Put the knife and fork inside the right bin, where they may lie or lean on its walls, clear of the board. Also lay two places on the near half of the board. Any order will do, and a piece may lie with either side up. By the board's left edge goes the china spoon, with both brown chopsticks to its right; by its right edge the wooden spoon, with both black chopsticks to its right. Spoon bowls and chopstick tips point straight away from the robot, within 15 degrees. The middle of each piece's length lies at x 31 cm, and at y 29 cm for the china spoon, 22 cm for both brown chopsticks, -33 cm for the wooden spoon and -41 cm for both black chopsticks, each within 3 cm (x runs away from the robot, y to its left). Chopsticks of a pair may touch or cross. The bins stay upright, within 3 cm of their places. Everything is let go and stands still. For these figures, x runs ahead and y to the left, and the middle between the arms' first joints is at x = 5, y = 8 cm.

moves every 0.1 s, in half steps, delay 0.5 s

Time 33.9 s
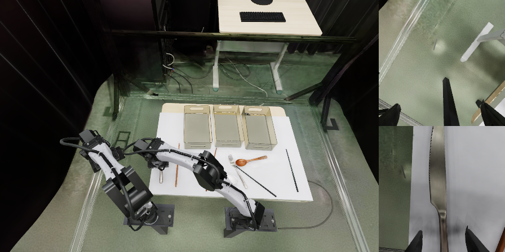C556 R461742354500598522600498508049 L405717346486597521585501552092

R497504493496496501500
R498504492496496501500
R499504494496496501500
R499502496
R497500496
R497502496
R497502496
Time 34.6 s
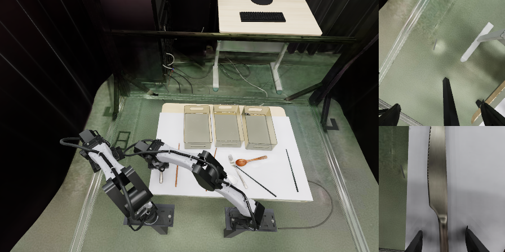C556 R461745354500598521600498508049 L405717346486597521585501552092

R497500496
hold
R500500498498498500460
R500500498498500500460
R502500502500500498472
R503500504502502498487
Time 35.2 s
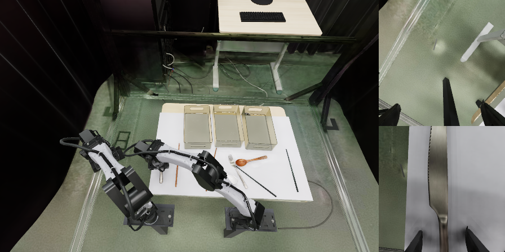C556 R461745354500598521600498509049 L405717346486597521585501552092

R503500504502502498487
R501500504502502500487
R495466507505500505490
R490434510509500513490
R495424507505500505490
